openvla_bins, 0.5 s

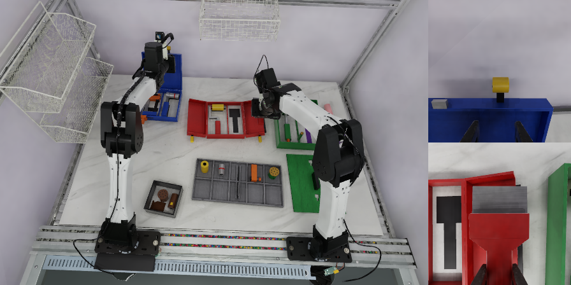R 182 -117 952, -4 8 100, 100 2 3, 21. L -196 -351 999, 6 -59 81, 100 7 -2, 32. Camera 853, 2 -51 -86

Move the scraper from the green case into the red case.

89 135 141 124 126 125 0 128 128 129 128 128 129 83
